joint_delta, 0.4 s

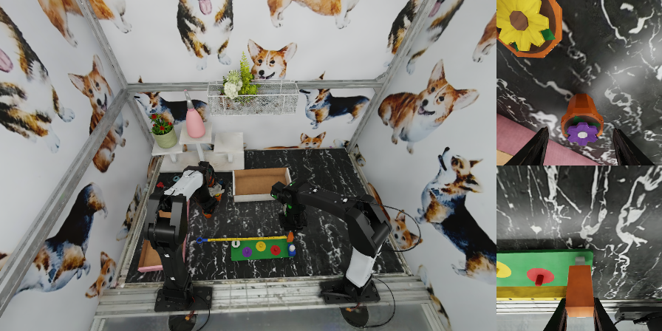R joints 38 106 76 -73 -10 36, 204 -109 72, -28 -1 -96, 1 -100 0, 24. L joints -8 110 81 -62 1 36, 343 248 61, -3 -1 -100, -70 -71 2, 61. Camera -121 78 895, 65 -3 -76, -4 -100 0

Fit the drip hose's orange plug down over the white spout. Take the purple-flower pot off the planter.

R499519469550507501476 L497475514474492502501
